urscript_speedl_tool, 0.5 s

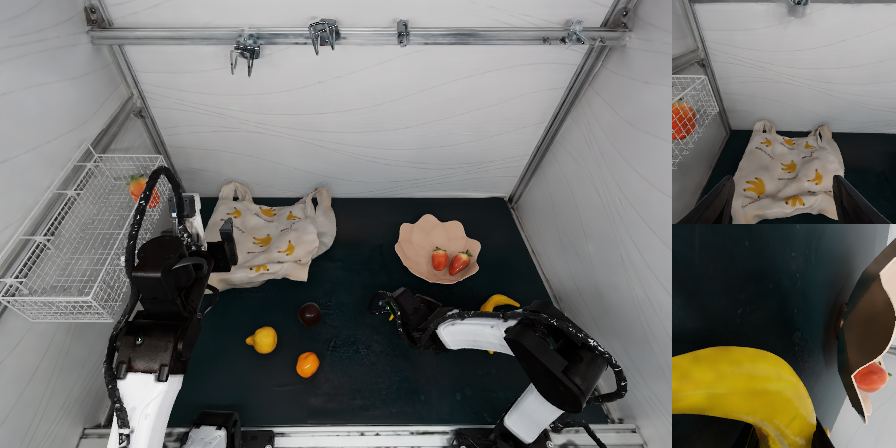R 238 867 449, 27 67 69, 31 -74 60, 29. L -228 494 419, -3 18 98, 100 0 3, 71. Camera 902, 0 76 65, 100 -1 0

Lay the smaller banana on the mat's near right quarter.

speedl(in_tool([-0.019, 0.001, -0.022, 0.03, -0.07, -0.02]), a=5) # right
rq_move(69) # right
speedl(in_tool([0.000, 0.000, 0.000, 0.00, 0.00, 0.00]), a=5) # left
rq_move(60) # left
